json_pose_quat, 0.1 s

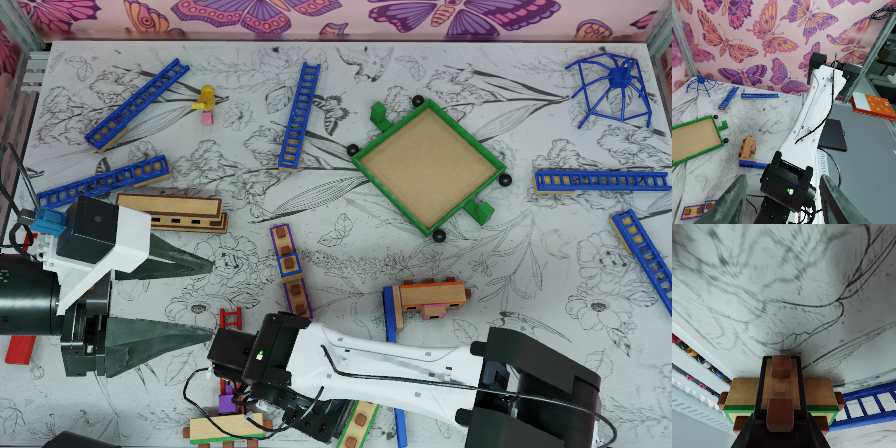R 91 -1 53, -11 -24 -97, 90 -43 0, 31. L 132 111 427, 6 -95 -32, -99 -11 13, 54. Camera 3 2 866, 40 0 -92, 0 -100 0
{"right": {"position": [0.091, -0.001, 0.053], "rotation": [0.071, 0.838, 0.529, -0.112], "gripper": 0.031}, "left": {"position": [0.132, 0.111, 0.427], "rotation": [0.427, 0.630, -0.513, 0.398], "gripper": 0.054}}

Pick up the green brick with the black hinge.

{"right": {"position": [0.091, 0.000, 0.060], "rotation": [0.071, 0.839, 0.528, -0.111], "gripper": 0.000}, "left": {"position": [0.201, 0.099, 0.406], "rotation": [0.479, 0.736, -0.365, 0.310], "gripper": 0.055}}
